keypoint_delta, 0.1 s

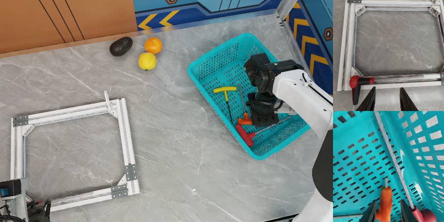R 293 739 244, 19 98 -12, 7 -13 -99, 35. L -304 645 -4, -4 80 60, 99 -5 13, 35. Camera 774, 1 94 35, 100 -1 0

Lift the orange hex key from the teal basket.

R498510500497501507498501498 L500500500504500501496500499
